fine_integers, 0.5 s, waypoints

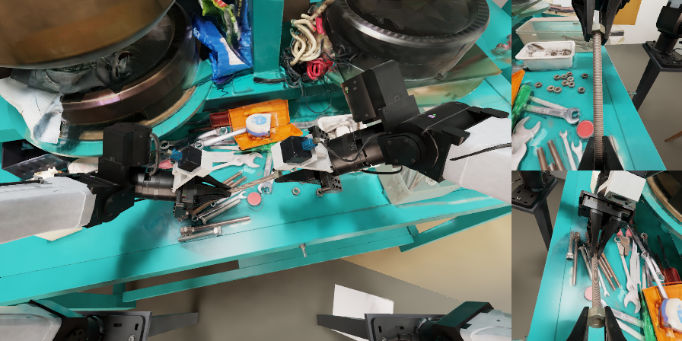R 257 -39 159, 0 81 -59, 96 16 22, 16. L 250 66 98, 4 -94 -33, -100 -5 3, 9. Camera 53 2 551, 47 1 -88, 1 -100 0
25693,-3913,15897,-14418,-19135,-9737,1615,24968,6614,9806,15047,-13974,10343,885

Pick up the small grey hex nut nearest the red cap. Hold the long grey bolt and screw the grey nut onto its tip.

25213,-3793,15920,-21014,-7094,-3505,0,24889,6462,9950,14822,-14076,10456,0
